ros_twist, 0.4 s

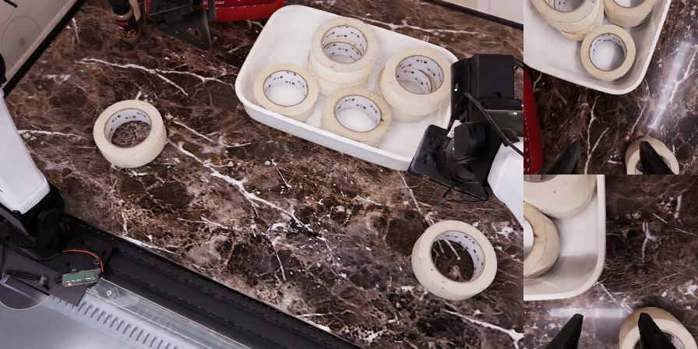R 306 -209 108, 38 1 -92, -2 -100 -2, 50. L 349 186 186, 14 -36 -92, -95 -32 -2, 51. Camera -86 -96 717, 41 18 -89, 40 -92 0

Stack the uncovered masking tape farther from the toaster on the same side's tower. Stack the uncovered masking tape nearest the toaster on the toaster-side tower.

right_twist: {linear: {x: 0.059, y: 0.072, z: -0.006}, angular: {x: -0.01, y: 0.00, z: -0.01}}
right_gripper: {position: 0.051}
left_twist: {linear: {x: 0.078, y: -0.093, z: -0.007}, angular: {x: 0.00, y: 0.01, z: -0.06}}
left_gripper: {position: 0.051}
